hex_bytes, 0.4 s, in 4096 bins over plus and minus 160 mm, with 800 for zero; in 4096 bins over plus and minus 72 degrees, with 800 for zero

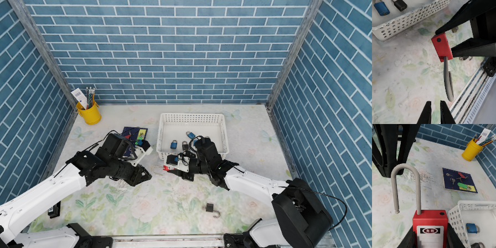R -49 712 383, -85 47 25, 11 -30 95, 38. L -133 692 331, 61 77 18, 69 -40 -60, 13. Camera 868, 1 77 64, 100 -1 0

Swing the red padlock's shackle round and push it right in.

800800800800800800FFF7FF8027FE7F37FD80EDD3
